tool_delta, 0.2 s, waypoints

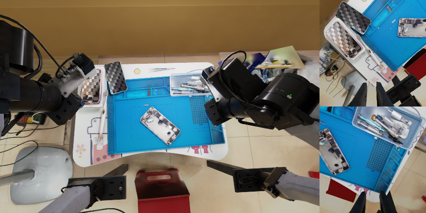R 179 495 111, -11 98 16, 90 3 44, 23. L -201 421 108, 15 97 17, 77 -1 -64, 16. Camera 663, 3 97 23, 100 -3 0

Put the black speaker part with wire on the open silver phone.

R499514495496506507499 L500500500500500500499
